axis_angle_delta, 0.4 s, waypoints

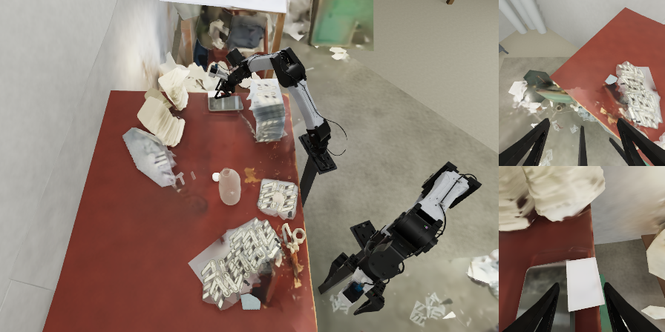R 321 -687 44, 76 -11 -64, -32 -92 -22, 64. L 279 333 278, 65 24 -72, 34 -94 -1, 94. Camera 535 353 1079, -18 -49 -85, -94 35 0

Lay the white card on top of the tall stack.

right position: -0.1 0.2 -0.1; rotation: 0.42 0.87 -0.25 1.2; gripper: 5.4
left position: 0.0 0.0 0.0; rotation: 0.37 -0.46 0.81 0.1; gripper: 9.4
